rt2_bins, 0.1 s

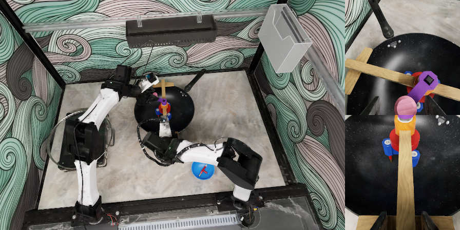R 308 -15 111, 79 -1 -61, -2 -100 0, 39. L 484 24 176, 22 -76 -61, -96 -27 -2, 51. Camera -116 -31 968, 52 -2 -86, -9 -100 -3

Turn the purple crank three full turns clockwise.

0 128 128 128 128 128 128 255 128 128 128 128 128 128 226
